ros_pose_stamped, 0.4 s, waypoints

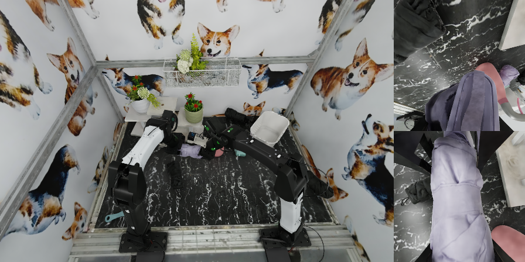R 346 48 180, 19 52 -83, 95 -30 3, 54. L 369 139 174, 14 -38 -91, 93 -28 26, 50. Camera -127 66 901, 65 0 -76, -3 -100 -2
right_pose: {position: {x: 0.3455, y: 0.0481, z: 0.1799}, orientation: {x: -0.768, y: -0.570, z: -0.243, w: 0.160}}
right_gripper: {position: 0.0537}
left_pose: {position: {x: 0.3686, y: 0.1389, z: 0.1739}, orientation: {x: 0.797, y: 0.567, z: -0.056, w: 0.202}}
left_gripper: {position: 0.0498}

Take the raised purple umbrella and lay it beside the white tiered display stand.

right_pose: {position: {x: 0.3462, y: 0.0473, z: 0.1794}, orientation: {x: -0.771, y: -0.568, z: -0.241, w: 0.155}}
right_gripper: {position: 0.0912}
left_gripper: {position: 0.0075}
